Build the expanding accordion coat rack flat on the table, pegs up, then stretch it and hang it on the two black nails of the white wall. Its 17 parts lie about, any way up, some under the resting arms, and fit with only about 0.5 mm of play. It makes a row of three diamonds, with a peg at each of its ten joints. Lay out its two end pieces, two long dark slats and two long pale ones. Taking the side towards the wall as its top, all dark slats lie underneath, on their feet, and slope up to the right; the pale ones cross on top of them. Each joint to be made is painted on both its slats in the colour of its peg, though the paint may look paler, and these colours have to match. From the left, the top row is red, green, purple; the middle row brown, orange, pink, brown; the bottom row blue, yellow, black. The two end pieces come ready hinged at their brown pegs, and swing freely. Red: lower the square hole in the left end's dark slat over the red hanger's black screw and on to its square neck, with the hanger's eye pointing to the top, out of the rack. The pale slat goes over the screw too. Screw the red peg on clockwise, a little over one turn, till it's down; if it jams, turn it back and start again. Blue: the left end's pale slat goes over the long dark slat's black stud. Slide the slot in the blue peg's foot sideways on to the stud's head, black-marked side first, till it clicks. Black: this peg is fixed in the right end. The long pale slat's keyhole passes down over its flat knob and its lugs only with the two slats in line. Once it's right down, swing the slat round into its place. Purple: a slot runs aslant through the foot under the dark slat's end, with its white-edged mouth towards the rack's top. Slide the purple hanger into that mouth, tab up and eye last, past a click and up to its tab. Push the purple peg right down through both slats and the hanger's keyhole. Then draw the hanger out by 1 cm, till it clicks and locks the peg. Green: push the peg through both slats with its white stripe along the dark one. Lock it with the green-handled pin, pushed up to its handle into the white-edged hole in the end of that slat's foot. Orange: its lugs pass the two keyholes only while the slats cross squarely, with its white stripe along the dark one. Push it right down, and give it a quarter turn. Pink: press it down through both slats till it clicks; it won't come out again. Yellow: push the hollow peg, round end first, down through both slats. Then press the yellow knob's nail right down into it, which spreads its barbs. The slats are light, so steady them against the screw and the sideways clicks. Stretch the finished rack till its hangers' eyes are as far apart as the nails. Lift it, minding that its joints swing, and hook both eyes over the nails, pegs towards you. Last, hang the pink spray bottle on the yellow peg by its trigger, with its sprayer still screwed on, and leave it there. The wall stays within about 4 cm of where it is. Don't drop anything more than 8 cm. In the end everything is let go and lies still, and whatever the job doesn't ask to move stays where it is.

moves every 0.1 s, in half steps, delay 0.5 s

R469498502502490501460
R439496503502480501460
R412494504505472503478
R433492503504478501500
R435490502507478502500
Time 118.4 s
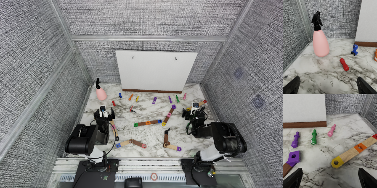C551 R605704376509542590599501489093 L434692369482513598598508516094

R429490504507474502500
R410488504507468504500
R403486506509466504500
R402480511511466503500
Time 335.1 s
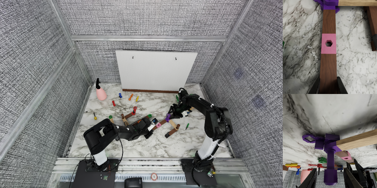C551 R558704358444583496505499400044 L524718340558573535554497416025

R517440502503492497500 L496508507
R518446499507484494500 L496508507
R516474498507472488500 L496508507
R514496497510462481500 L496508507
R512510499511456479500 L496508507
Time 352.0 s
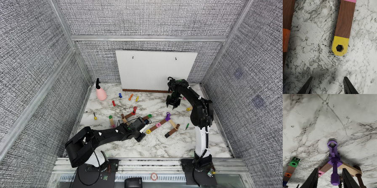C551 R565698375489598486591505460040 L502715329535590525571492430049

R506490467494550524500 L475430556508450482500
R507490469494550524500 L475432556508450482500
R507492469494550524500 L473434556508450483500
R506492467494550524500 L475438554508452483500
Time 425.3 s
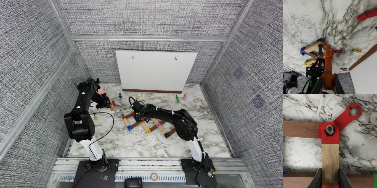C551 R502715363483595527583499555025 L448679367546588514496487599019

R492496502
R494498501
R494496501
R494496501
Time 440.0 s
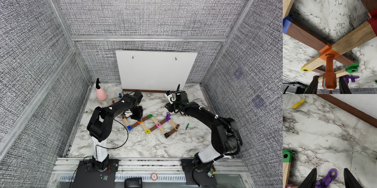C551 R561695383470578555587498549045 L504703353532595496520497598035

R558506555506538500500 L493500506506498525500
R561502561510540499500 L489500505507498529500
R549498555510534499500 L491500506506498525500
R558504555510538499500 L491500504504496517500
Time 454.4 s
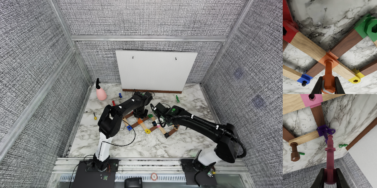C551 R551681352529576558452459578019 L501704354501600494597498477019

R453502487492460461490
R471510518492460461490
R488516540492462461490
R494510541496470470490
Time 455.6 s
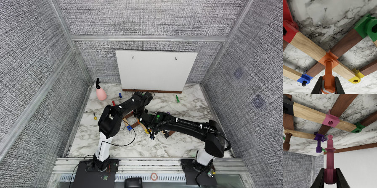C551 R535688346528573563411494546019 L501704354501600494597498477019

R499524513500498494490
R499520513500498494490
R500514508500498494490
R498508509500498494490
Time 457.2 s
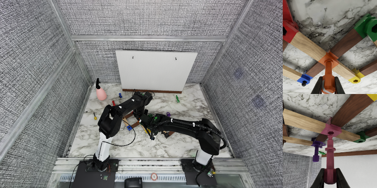C551 R535695349529571564410498543019 L501704354501600494597498477019

R500508500
R500512500
R500514502
R500516502
R500516500
R501518498
R503520497
R503518497
R503516497
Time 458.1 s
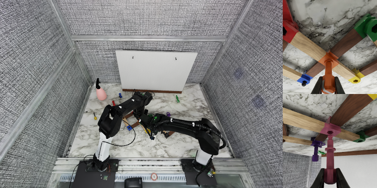C551 R535695349529571564410498543019 L501704354501600494597498477019

R503514497
R503512497
R505512495
R505512497
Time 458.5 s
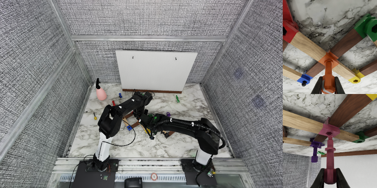C551 R534696349529571564410497543019 L501704354501600494597498477019

R503510497
R500506498
hold
hold
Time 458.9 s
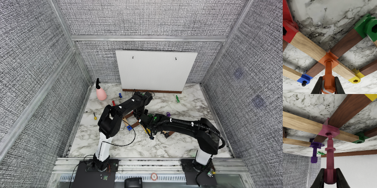C551 R534696349529571564410497543019 L501704354501600494597498477019

hold
hold
hold
R500502498
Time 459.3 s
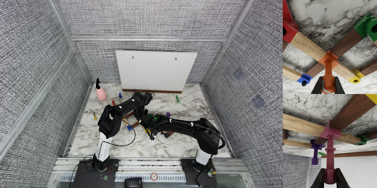C551 R535697349529571564410498543019 L501704354501600494597498477019

R500504498
R500504500
hold
hold
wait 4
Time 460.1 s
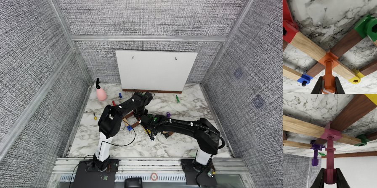C551 R535698349529571564410498543019 L501704354501600494597498477019

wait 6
R500500502
R499500504
R500500506
R500502508
R500504506
R499504504
R499506502
R499508502
R499506502
R499504502
hold
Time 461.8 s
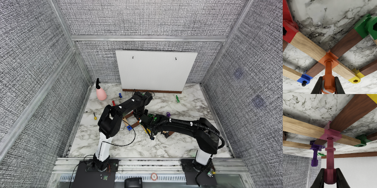C551 R535699350529571564410498543019 L501704354501600494597498477019

hold
hold
hold
hold
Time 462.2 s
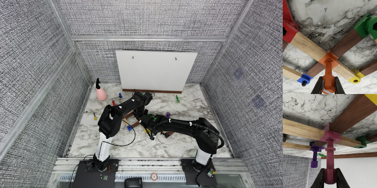C551 R535699350529571564410498543019 L501704354501600494597498477019

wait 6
R500506500
R500512500
R502518500
R500522500
R498514500
R500512500
R500514500
R501516498
R501512498
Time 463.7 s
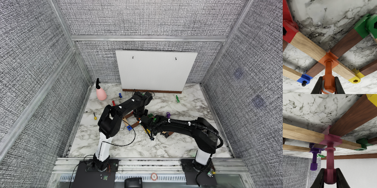C551 R535702350529571564410498543019 L501704354501600494597498477019

R500508500
R501508498
R501508498
R501508498
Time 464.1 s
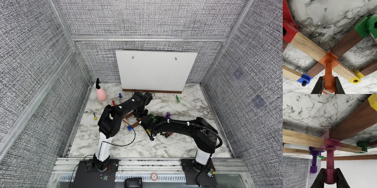C551 R535704350529571564410498543019 L501704354501600494597498477019

R501508498
R501508498
R501508498
R501508498
R501508498
R501508498
R501508498
R501508498
R501504498
R501498498
R501494498
R501490498
R500490500
R500490500
R500490500
R500490500
R500490500
R500490500
R500490500
R500490500
R500490500
R500492500
R498492500
R498492500
R498492500
R498492500
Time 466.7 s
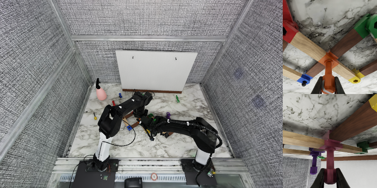C551 R535704350529571564410498543019 L501704354501600494597498477019

R497492503
R497492503
R497494503
R497494503
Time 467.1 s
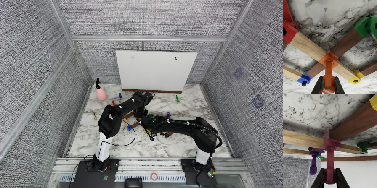C551 R535703350530572563410499543019 L501704354501600494597498477019

R499494502
R495494503
R492496502
R490496502
R488498503
R488502503
R488504501
R488510501
R488512501
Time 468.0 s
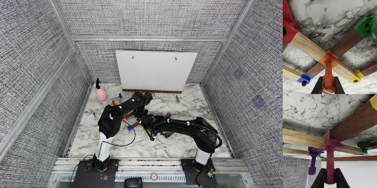C551 R535703350530572563410499543019 L501704354501600494597498477019

R488512503
R488512503
R488512503
R488512501
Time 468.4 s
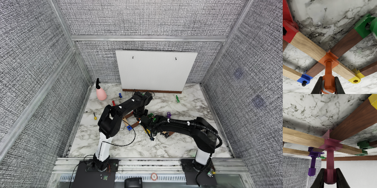C551 R535703350530572563410499544019 L501704354501600494597498477019

R488512501
R490510501
R492506500
R494504500
R494504500
R496504499
R496504499
R496504499
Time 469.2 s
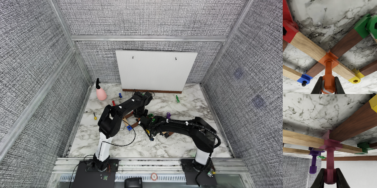C551 R535704350531571564410500544019 L501704354501600494597498477019

R496504499
R496504499
R498504499
R498502499
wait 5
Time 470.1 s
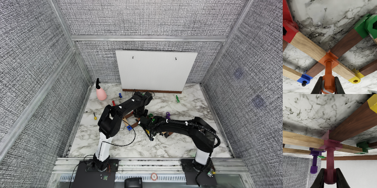C551 R534704350530570564410499544019 L501704354501600494597498477019

R498500499
R495500497
R493498498
R491498496
R493500496
R497500495
R503502495
R503502495
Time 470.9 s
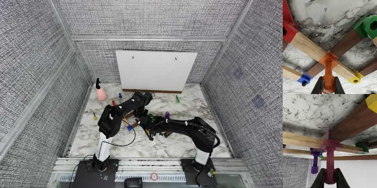C551 R534704350530571564410499544019 L501704354501600494597498477019

R503502497
R503502497
R503502495
R503502497
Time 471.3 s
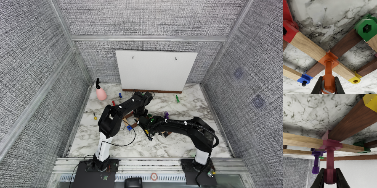C551 R532703350529571564410498544019 L501704354501600494597498477019

R503502497
R503502497
R503502497
hold
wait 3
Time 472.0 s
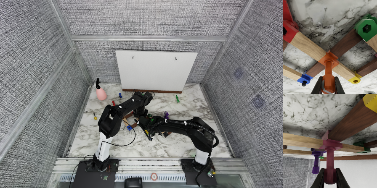C551 R532704350530571564410498544019 L501704354501600494597498477019

R501500498500500500516 L500502500500498500516
R501500498500500500516 L500502500500498500516
R502500500500500500512 L500500498500498500512
R510496506 L495486495
R515496509 L495478495
R512496507 L495478495
R510496506 L495478495
R510496506 L495480495
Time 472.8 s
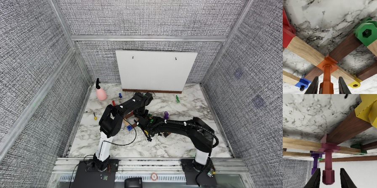C551 R531704349527572563410497543033 L502706355501600494597498477033

R509496504 L497482497
R509498502 L498486499
R506498500 L498494500
R506500499
R504500499
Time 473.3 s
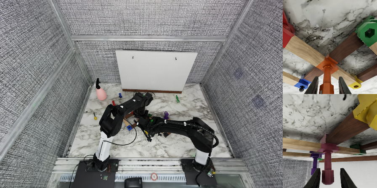C551 R531704349527572564410497543033 L502706354501600494597498477033

hold
hold
hold
hold
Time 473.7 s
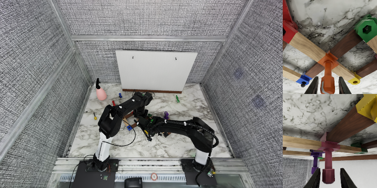C551 R531704350528571564410497543033 L501704354501600494597498477033

R502500500500500500511 L502474501500502500506
R500500500500500500511 L502446501500502500506
R500500500500500500506 L500424508503502497500
L492420508503500497500
L483452529513502493500
L477480555525504485500
L478498553524504488500
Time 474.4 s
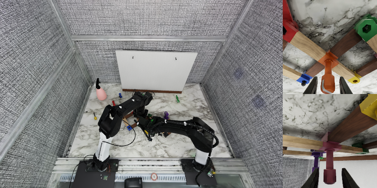C551 R532704349529571564410498543041 L502702354501600494597498477037

R496474491 L485514570531506486500
R491450482 L495520586541508481500
R490448484 L500518572535508485500
R485430483502504510500 L496512588543506483500
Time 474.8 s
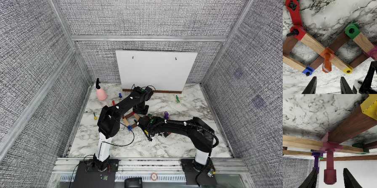C551 R532704349529571564410498543043 L502692357505600499597495477039

R489418480503510514500 L499510601549508483500
R492428484503508514500 L499506585544506487500
R503444497504518522500 L496506596548504488500
R521466509503526528500 L496506604554504486500
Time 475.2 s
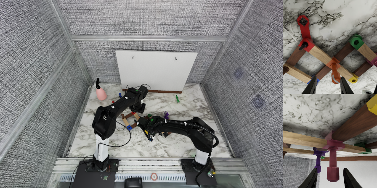C551 R532701349531571563410500544043 L497696365512599510597491476039

R517478510502522524500 L496500588547504490500
R517484518504526530500 L492498599551502489500
R516490521505528534500 L495496609557502489500
R510494516504522530500 L496496590547502492500
